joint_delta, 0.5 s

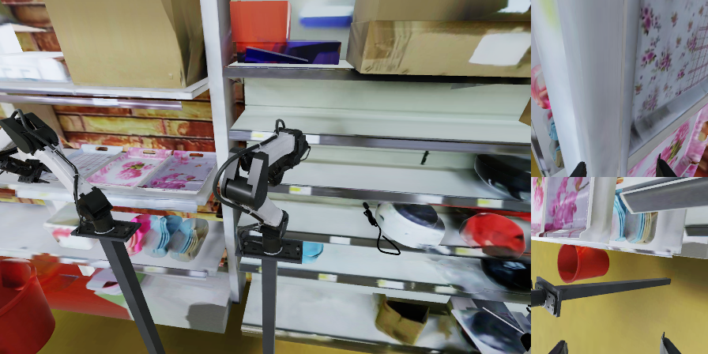R joints -20 52 48 -79 -49 -16, 162 -231 385, 33 69 -65, 14 -71 -69, 56. L joints 79 124 97 -54 42 -17, 198 724 276, 68 -2 -74, 74 4 67, 42. Camera -628 -389 855, 85 14 -50, 16 -99 0

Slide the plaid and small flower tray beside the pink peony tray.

R500500500500500500501 L503491502500494505501
